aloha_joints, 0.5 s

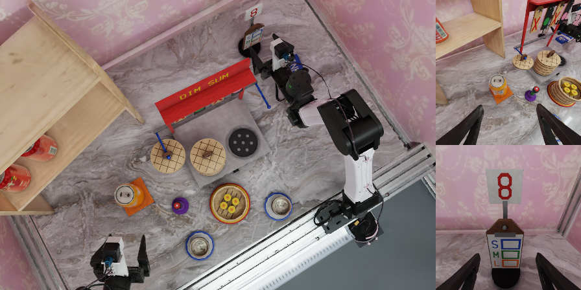R joints -2 126 51 75 -1 0, 536 -326 120, 100 -3 -1, -3 -100 0, 78. L joints 15 42 44 -43 39 28, 239 260 240, 73 -46 -51, -53 -85 0, 76. Camera 186 39 1144, 15 -9 -98, -51 -86 0
[0.261, 0.739, 0.766, -0.743, 0.686, 0.497, 0.81, -0.034, 2.205, 0.889, 1.303, -0.017, -0.005, 0.83]

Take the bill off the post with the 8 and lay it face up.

[0.261, 0.739, 0.766, -0.743, 0.686, 0.497, 0.82, -0.028, 2.221, 0.927, 1.282, -0.018, -0.002, 0.84]
